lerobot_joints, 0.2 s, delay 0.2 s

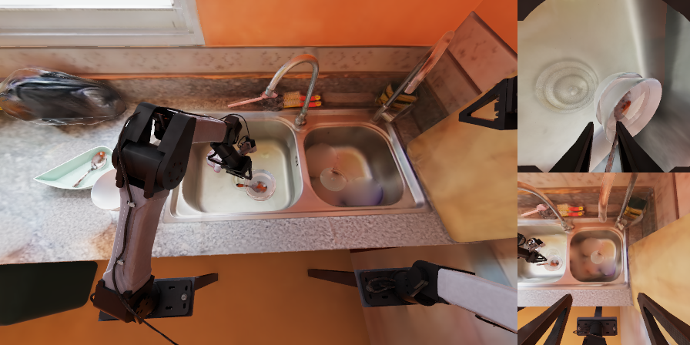R joints -14 75 99 -84 -6 -11, 273 -353 515, 50 0 -87, 0 -100 0, 92. L joints -22 145 96 -43 29 8, 366 79 94, -22 -41 -88, -44 -76 47, 33. Camera 62 56 748, 44 -4 -90, -4 -100 2
{"right_j1.pos": -13.7, "right_j2.pos": 75.4, "right_j3.pos": 99.4, "right_j4.pos": -84.2, "right_j5.pos": -6.1, "right_j6.pos": -11.4, "right_grip.pos": 100, "left_j1.pos": -22.2, "left_j2.pos": 145.2, "left_j3.pos": 95.6, "left_j4.pos": -42.9, "left_j5.pos": 28.6, "left_j6.pos": 8.2, "left_grip.pos": 36}

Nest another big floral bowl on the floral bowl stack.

{"right_j1.pos": -13.7, "right_j2.pos": 75.4, "right_j3.pos": 99.4, "right_j4.pos": -84.2, "right_j5.pos": -6.1, "right_j6.pos": -11.4, "right_grip.pos": 100, "left_j1.pos": -22.2, "left_j2.pos": 144.4, "left_j3.pos": 95.6, "left_j4.pos": -43.5, "left_j5.pos": 28.6, "left_j6.pos": 7.6, "left_grip.pos": 0}
